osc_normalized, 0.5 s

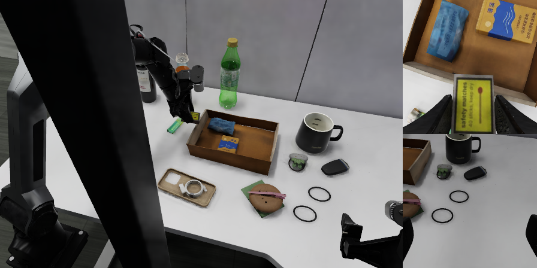R 118 -301 219, 86 7 -51, 11 -99 4, 99. L 418 125 104, 12 -38 -92, -97 -24 -3, 36. Camera -183 -91 653, 68 20 -70, 29 -96 0

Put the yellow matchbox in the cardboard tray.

[0.000, 0.000, 0.000, 0.000, 0.000, 0.000, -1.00, -0.081, -0.260, -0.175, -0.010, 0.023, -0.300, 0.36]
